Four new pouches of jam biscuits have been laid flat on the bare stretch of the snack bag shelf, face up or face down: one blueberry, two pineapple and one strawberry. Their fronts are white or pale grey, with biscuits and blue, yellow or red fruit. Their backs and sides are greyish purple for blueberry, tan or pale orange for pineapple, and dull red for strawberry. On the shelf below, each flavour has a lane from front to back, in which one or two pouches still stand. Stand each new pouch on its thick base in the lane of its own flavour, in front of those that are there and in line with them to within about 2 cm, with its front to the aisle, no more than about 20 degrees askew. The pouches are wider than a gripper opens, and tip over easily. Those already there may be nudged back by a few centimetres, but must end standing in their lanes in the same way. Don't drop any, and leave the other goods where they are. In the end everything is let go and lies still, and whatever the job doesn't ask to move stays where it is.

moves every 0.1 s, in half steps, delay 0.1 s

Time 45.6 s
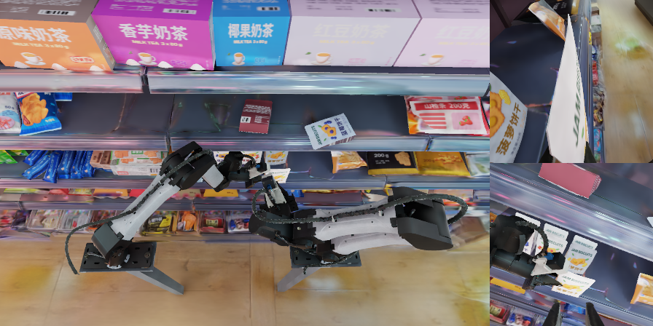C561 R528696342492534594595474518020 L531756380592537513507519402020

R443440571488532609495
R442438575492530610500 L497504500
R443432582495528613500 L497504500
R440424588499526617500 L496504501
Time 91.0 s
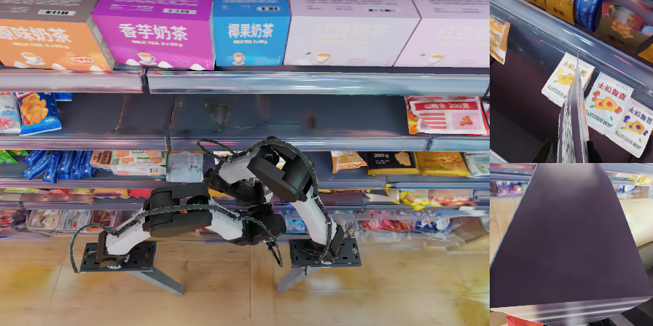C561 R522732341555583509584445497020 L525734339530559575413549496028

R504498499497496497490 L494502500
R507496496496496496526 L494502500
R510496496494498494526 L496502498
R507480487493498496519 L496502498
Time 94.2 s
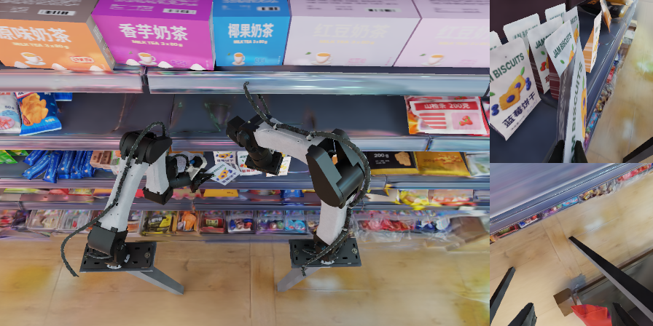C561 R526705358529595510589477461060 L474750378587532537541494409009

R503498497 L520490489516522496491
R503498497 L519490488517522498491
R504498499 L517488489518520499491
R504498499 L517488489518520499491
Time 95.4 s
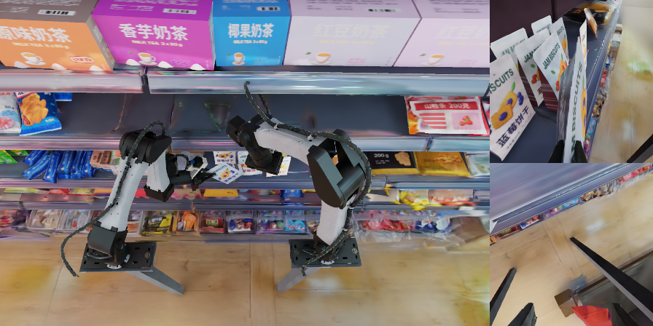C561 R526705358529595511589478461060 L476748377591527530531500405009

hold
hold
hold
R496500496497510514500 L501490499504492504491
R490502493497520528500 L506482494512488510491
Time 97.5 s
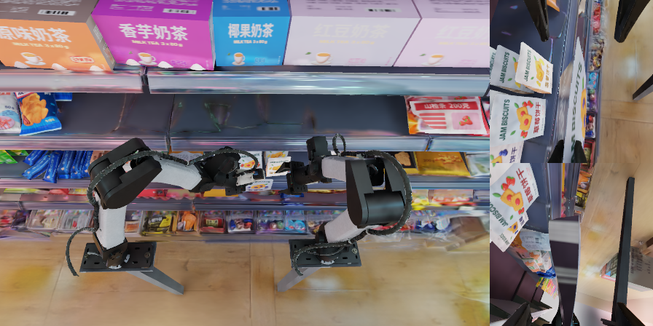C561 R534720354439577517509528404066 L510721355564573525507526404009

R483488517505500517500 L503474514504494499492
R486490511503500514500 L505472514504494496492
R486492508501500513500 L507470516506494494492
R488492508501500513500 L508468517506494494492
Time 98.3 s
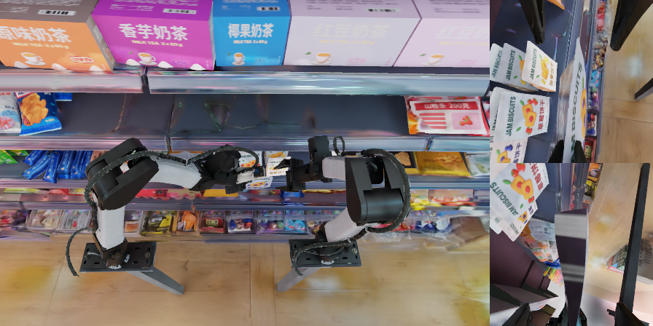C561 R532718357433571520505532405066 L510719357563572528510528404009

hold
hold
hold
R495502515504500496500
R491500531509500495500
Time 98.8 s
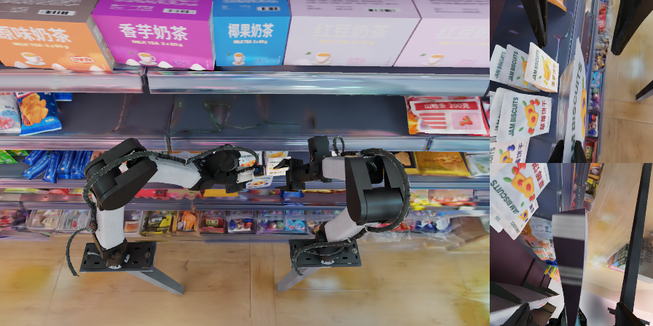C561 R532718357432571520505532405066 L510718357563572528511528405009

R481508543511502495500
R469514552513500493500
R461526546511500495496
R460536536509502495500
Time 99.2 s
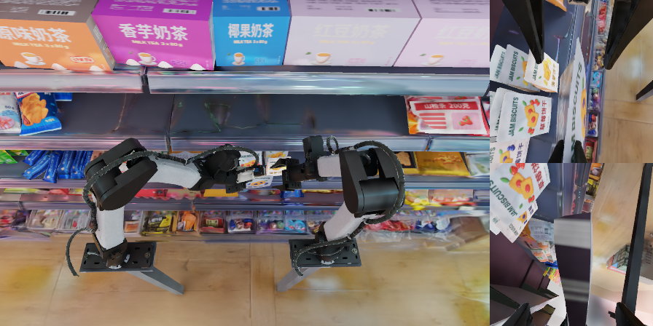C561 R529722359433571519506532405066 L510718357563572528511528405009

R465534525506502494495
R471532516504502496500
R484520512504502496486
R490514510504502496486
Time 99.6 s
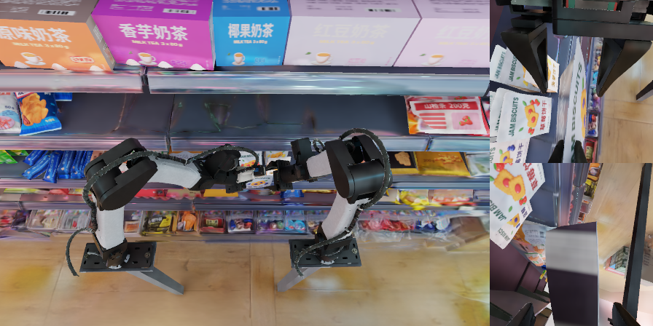C561 R523728360433572518508531405059 L510718357563572528511528405009

R496506504504500496486
R496504501503498497486 L503500497
R500504500503498497486 L504500496
R503502503503500497486 L504500496
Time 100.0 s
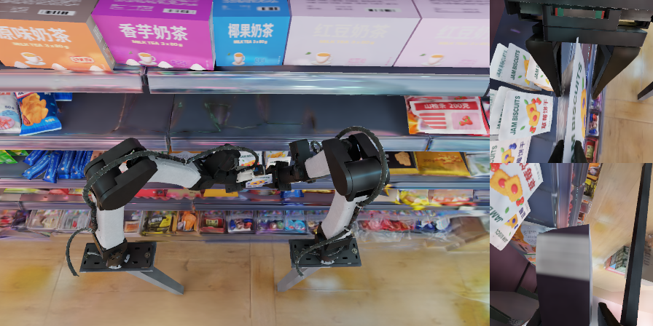C561 R522729360433572518508531405037 L510718358563572529511528405009

R503504500502500496486 L503500497
R503504500500500497486 L503500497
R503504500500500497486 L507496496502504496537
R503504500500500497487 L513492496503508492537
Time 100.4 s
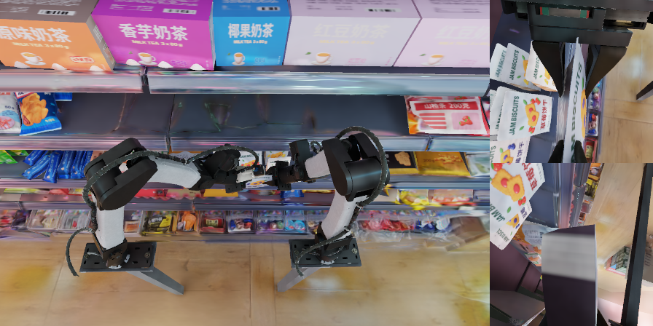C561 R522729360433572518508531405025 L510718357563572528511528405014

R501504499500500497493 L509506497503510486527
R501502499500500497493 L499526496502512484500
R503502500500500497493 L489540497503514477500
L479556495503514475500
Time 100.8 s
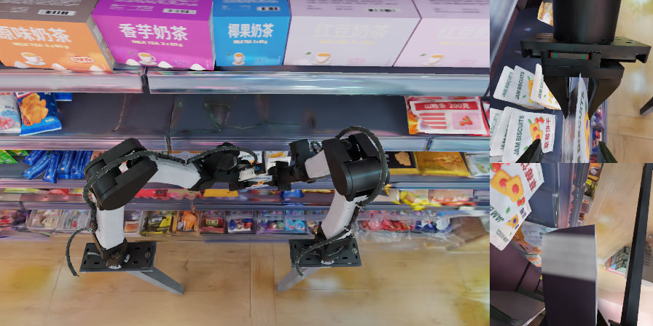C561 R522729360433572518508531405025 L514714358573563527509531405046

L476560498502514470505
L480548497504514466505
L486536497505516462505
L486530494504516460500
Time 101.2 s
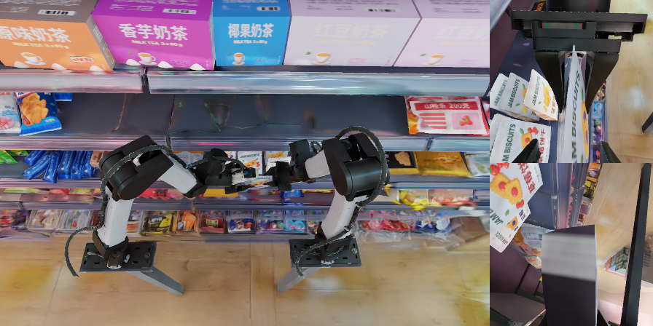C561 R523730360434573518508530405025 L512721358583550523508531405051

R498498504 L487526498504512466500
R497498503 L489524500502510473500
R498498504 L490520501502506482500
R497498503 L490522501500504486500
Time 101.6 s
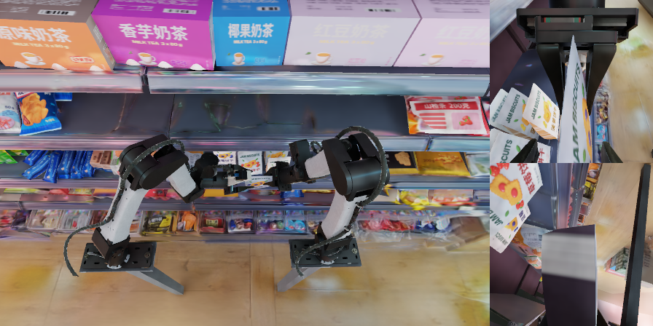C561 R523730360434573518508530405025 L512724359592534519507533406052

R497498503 L489528503497502491500
R497498503 L486536503
R497498503 L483538500491498503500
R497498503 L483538500491496505500
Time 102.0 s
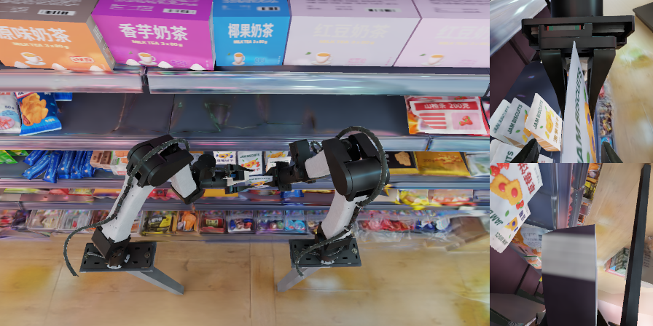C561 R523730360434573518508530405025 L513724360595526517507535407052

R498498504 L483536497490496507500
R498498504 L483538497491496508500
R498498504 L483540497490496510500
L483542497490496510500
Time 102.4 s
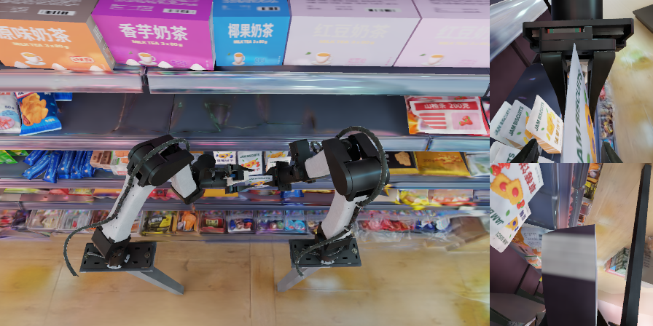C561 R523729360434573518508531405025 L513724360595525517508536407052

L483538497491496508500
L484530498493496507500
L490518498494496506500
L493510498
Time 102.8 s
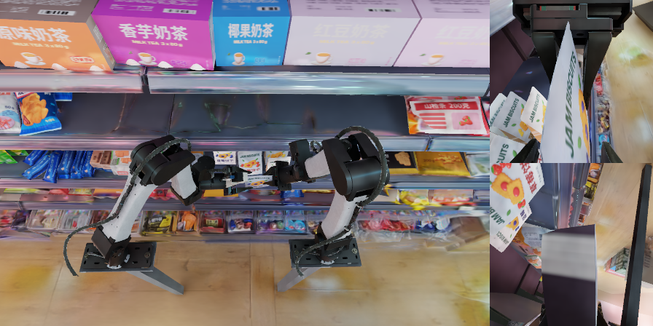C561 R523729360434573518508531405025 L511727360595528517507534406052

L496506498
L497506500
hold
hold
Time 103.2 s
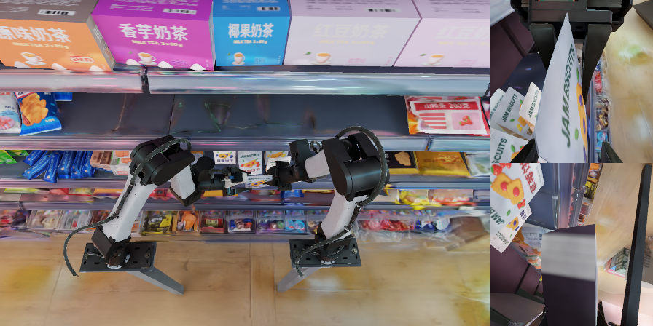C561 R523729360434573518508531405025 L510728360594529518508532406052

hold
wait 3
L504504502497500500500
L506510503493498501500
L510508504494498503493
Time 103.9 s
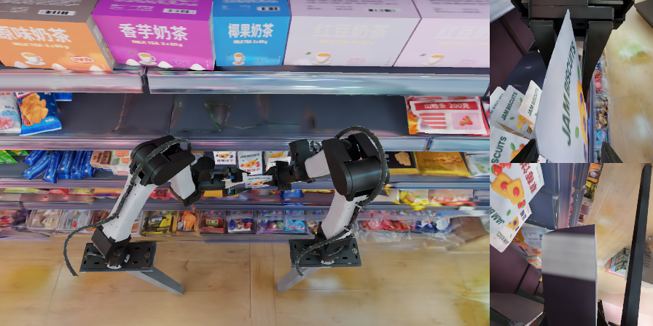C561 R523729360434573518508531405025 L510729360594530518508531405052

L513506505496498501493
L508502506497500500486
L507500504499502499486
L506496503501502499486
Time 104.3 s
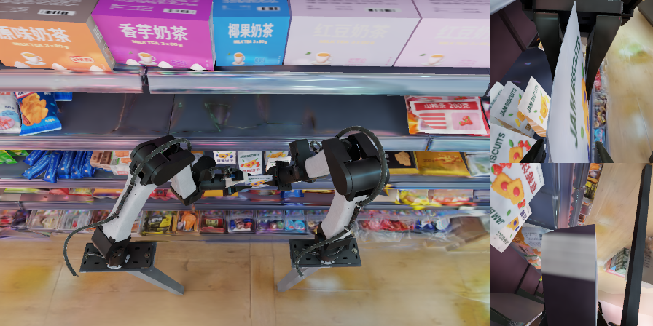C561 R523729360434573518508531405025 L510730361593531519510529405038

L507490502504504496486
L507490499504504496486
L507490499504504496486
R502502496499500499530 L507490499504504496486
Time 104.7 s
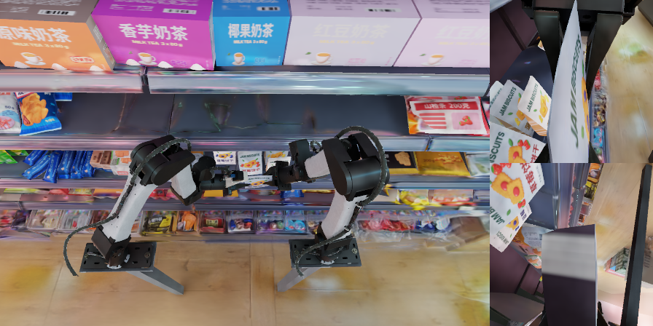C561 R523729360434573518508531405025 L510730361593532519510529405025

R502504490497498497530 L507490499504504496493
R509494483496496498519 L510488499506504494493
R516486473494494500500 L508484500506504494493
R530462479497494500500 L508482500506504492490
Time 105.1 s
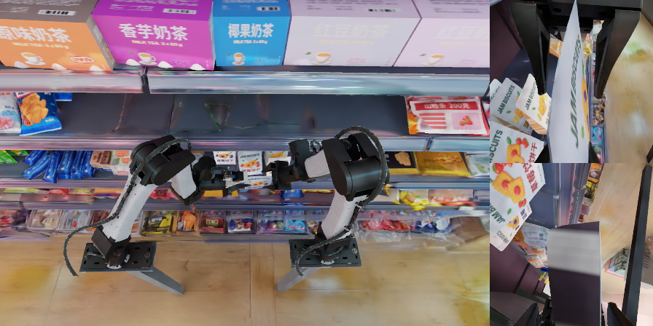C561 R523729360434573518509531405054 L510731360593533519509528405024

R541436488 L507482502506504492490
R547430497504500502500 L486500500499500493490
R543438495504502502500 L463522499492498497490
R530466482 L440546507484492501490
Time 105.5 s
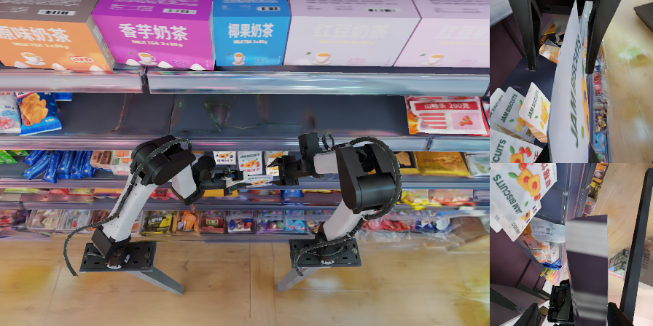C561 R528720362433572521510536407054 L511729361594528518509530405024

R519482482494500503500 L425558514480488502490
R510490488 L432552515482488501490
R509492492497502503500 L435548513483488500490
R507492496497504500500 L436548511482488498490
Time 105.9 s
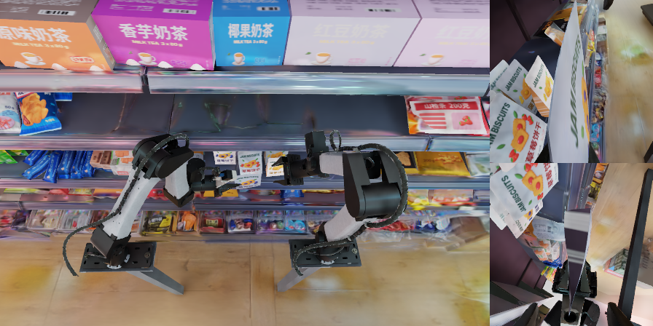C561 R531718361433572520510535407054 L500737364593531522515523404024

R507492496 L433552511480488500490
R506500489494504500500 L432556518477488502490
R506506483492504500500 L436556523476490504490
R506512478492504500500 L441554526476490501490
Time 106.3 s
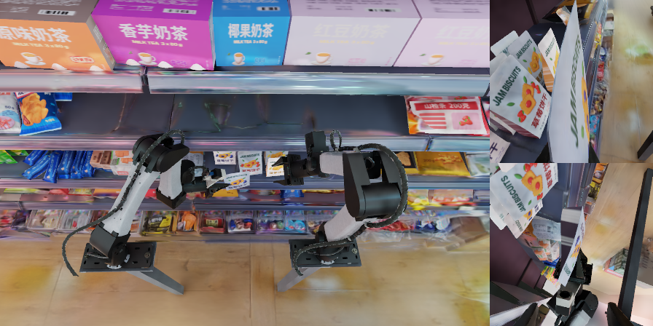C561 R531718360433572520510535407054 L490745367591533526522515404024

R505514476490504501500 L460546516479494501490
R506514478492504500500 L462544509479496504490
R505510482492504500500 L463538505479498507490
R505508485492504500500 L464534506481498507490
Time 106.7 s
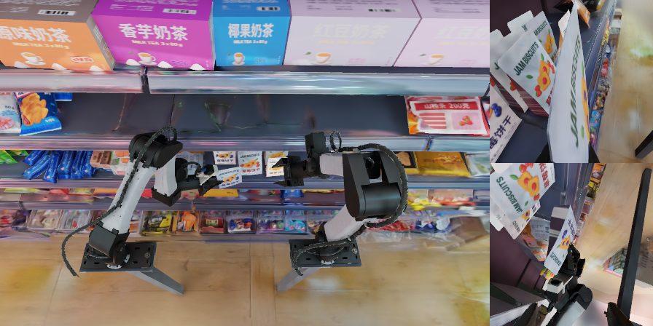C561 R531718359433572520510534407054 L483750372590534529527509404024

R507508485492504500500 L464536506481496507490
R507508485492504500500 L470534501484498507490
R505508485492504500500 L478532494484500507490
R505506487494502500500 L483524494486500505490
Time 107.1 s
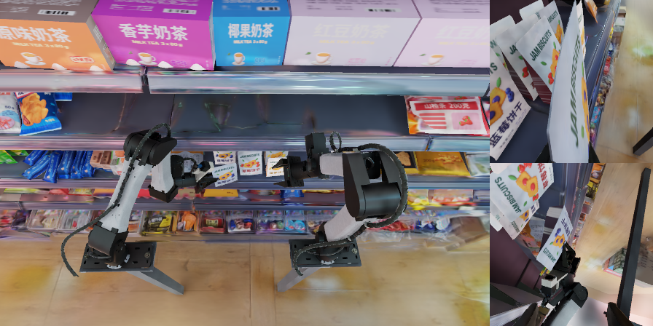C561 R531719359434572519510534406054 L479752376588536530530506405024

R504502493 L486518497490500504490
L487512501491500503490
L487508504491498503490
L487506504491498503490
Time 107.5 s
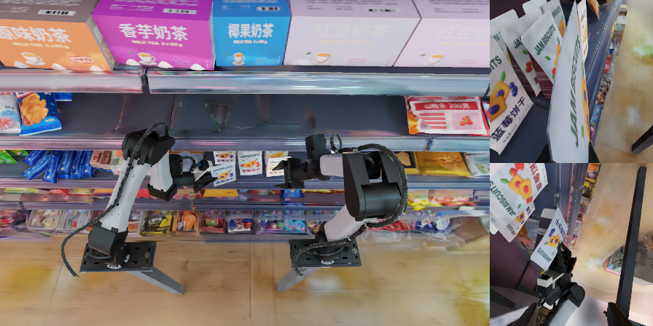C561 R531720357434573518509531405054 L478753377588537530531504405024

L490508498493498504490
L492506497494500503490
L494504497
L494504497494500503490
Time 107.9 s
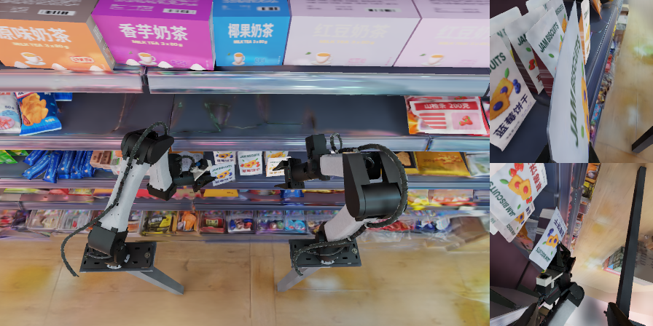C561 R532720357434573518509531405054 L477753378588537531531504405024

L494504497
L494504497494500503490
L496502498
hold
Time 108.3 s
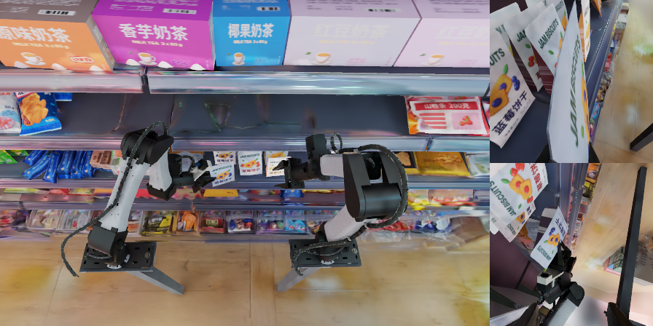C561 R532720357434573518509531405054 L476754377587539530532503405024

L500496500
L500492500
L501492501
L501492501
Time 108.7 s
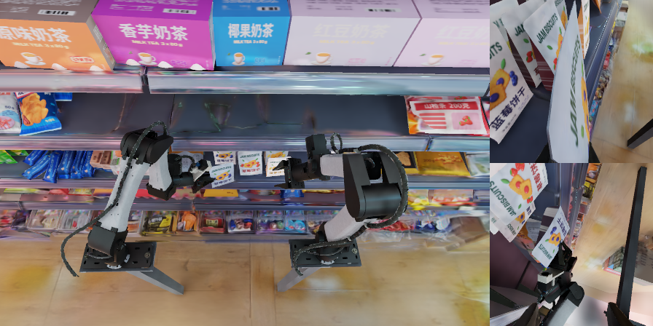C561 R532720357434573518509531405054 L476755377587540529531501405024

L501494501
hold
hold
hold
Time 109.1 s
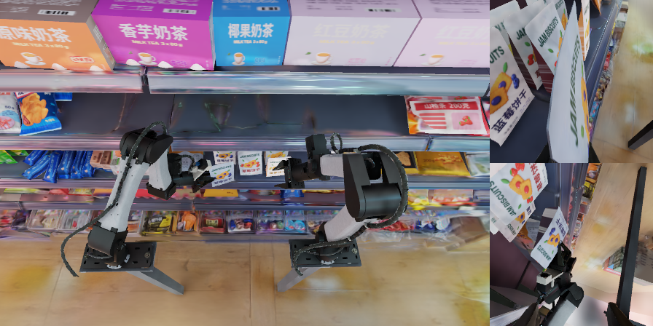C561 R532720357434573518509531405054 L476754377587539529531502405024

hold
L496514501496498501490
L493530504490496501490
L493536518489494503490
L495542532487492504490
L498552538487492504490
L499560534484492504490
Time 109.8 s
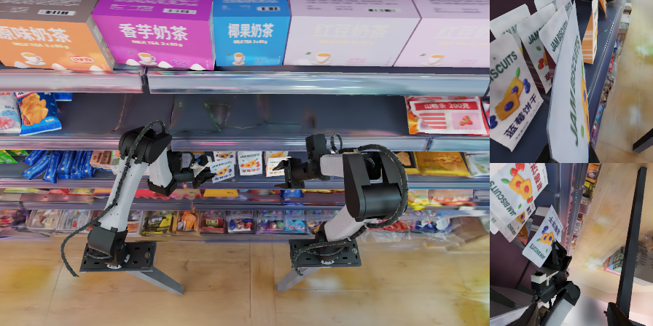C561 R532720357434573518509531405054 L476754383587538531533503406024

L501566524484494504490
L503566514487494504490
L503562506491496503490
L500558500494496503490
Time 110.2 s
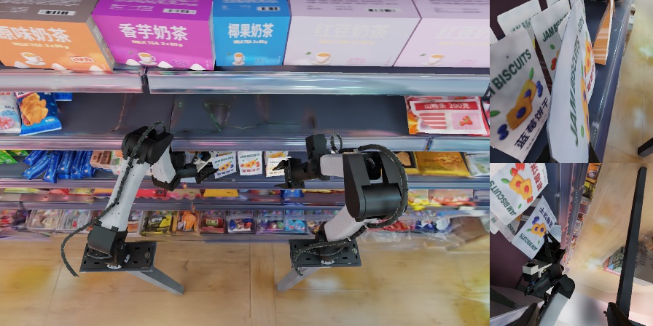C561 R532720357434573518509531405054 L478758389587538532534502406024

L500552492494498503490
L500546489496500501490
L500538489497500503540
L499534490499500501540
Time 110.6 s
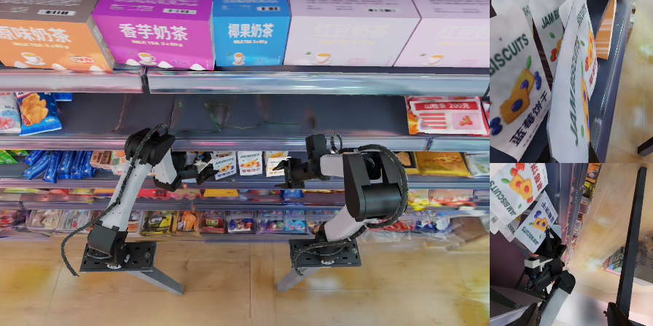C561 R532720357434573518509531405054 L478761389587538532534502406031

L495520483499502501527
L486514477
L471510467497504503500
L457502466
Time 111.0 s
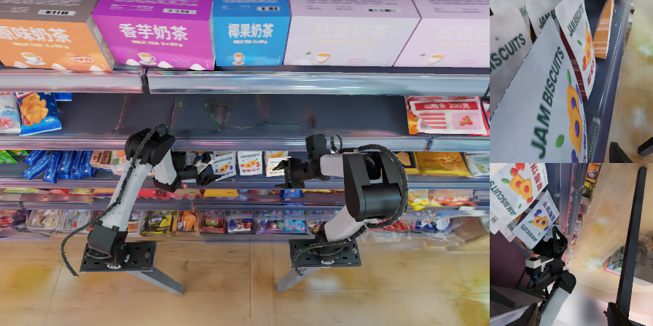C561 R532720357434573518509531405054 L478762387587538531533502405065

L444494485504494507493
L439488500508484512493
L463498499505476520486
L487514493504468527486
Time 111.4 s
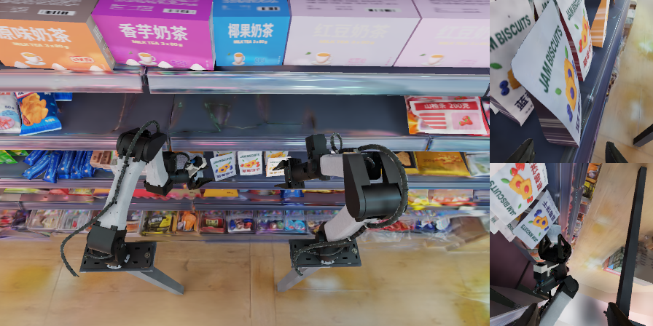C561 R532719357434573518509531405054 L469761383585541533536501407056

L509528486503464535486
L522536479502462540486
L519546482503460544486
L512552489503456547486
